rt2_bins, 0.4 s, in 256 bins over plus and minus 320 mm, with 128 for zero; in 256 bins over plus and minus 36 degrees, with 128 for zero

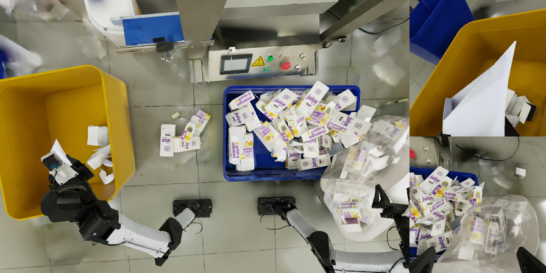R 218 -459 415, 75 -18 -64, -6 -98 20, 95. L 328 620 399, 53 65 -54, 50 -76 -42, 42. Camera 476 221 1063, -11 -6 -99, 0 -100 6

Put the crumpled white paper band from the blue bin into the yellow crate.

0 128 128 128 128 128 128 0 128 128 128 128 128 128 149
